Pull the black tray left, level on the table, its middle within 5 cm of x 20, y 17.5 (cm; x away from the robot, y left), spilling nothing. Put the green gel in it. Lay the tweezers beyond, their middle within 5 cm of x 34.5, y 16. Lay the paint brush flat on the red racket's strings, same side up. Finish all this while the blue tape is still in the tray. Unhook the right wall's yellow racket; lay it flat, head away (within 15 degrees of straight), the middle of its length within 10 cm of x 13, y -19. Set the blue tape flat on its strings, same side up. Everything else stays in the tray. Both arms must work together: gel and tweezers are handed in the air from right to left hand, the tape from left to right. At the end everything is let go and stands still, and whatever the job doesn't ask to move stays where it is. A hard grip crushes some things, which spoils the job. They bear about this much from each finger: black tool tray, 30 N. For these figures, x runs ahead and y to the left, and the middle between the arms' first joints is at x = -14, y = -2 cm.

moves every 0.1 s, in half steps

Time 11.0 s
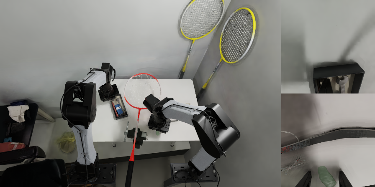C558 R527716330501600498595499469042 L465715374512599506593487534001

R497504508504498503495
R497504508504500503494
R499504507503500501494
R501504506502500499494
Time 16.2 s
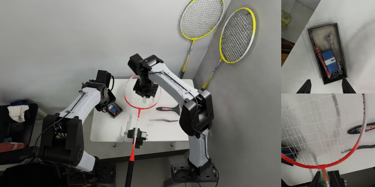C558 R509682361500600507594502466016 L462696357496594533583485554049

L595458487568528528500
L594458485570526527500
L593454484570524527500
L593452484572522526500
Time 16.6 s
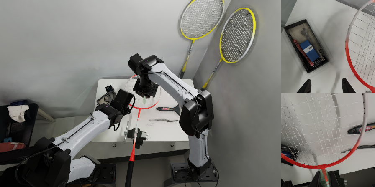C558 R509682361500600507594502466016 L479691350495579561594484529049

L593450484572520526500
L593450479573520523500
L592446477575520522500
L591446480574520520500
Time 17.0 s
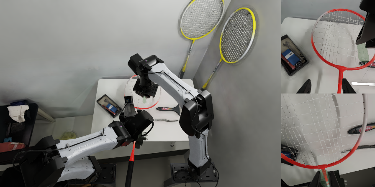C558 R509682361500600507594502466016 L496685343500555583599490506049

L591448484573520523500
L570466518557512518500
L549478547544506511500
L527486565529500503500
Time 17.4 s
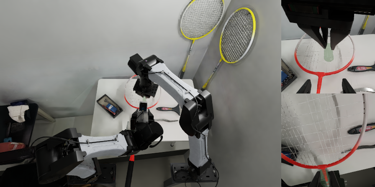C558 R509682361500600507594502466016 L507683344504534594600501495049

L516492566520500499500
L513496552514502497500
L518500538509506495500
L520500521505508497500
